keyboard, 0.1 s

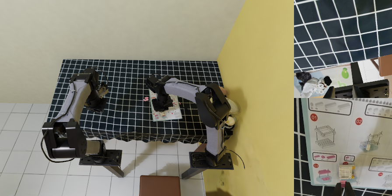R 76 835 431, 2 100 -1, 98 -1 22, 6. L -251 742 382, 0 100 -1, 96 0 -28, 25. Camera 879, -1 85 52, 100 1 0

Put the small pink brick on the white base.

R> f1 x2
